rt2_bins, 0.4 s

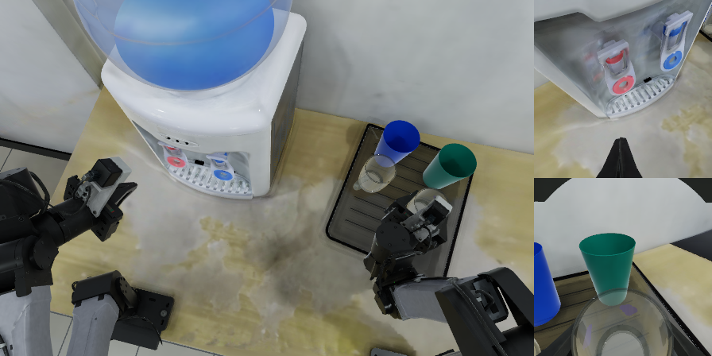R 333 -275 84, 83 -53 -17, -54 -84 0, 72. L 201 300 206, 74 -35 -58, -52 -84 -15, 0. Camera 58 14 806, 34 8 -94, 22 -97 0

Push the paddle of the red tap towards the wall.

0 128 128 121 128 128 128 110 128 128 128 128 128 128 255
